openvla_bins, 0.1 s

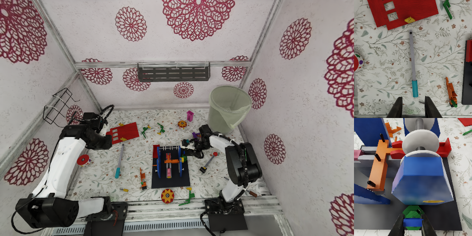R 51 216 860, -76 46 45, -8 -76 65, 21. L -366 145 733, -1 38 92, 100 -3 2, 26. Camera 884, 0 -65 -76

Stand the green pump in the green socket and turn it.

128 128 128 128 130 127 95 128 128 128 128 128 128 69
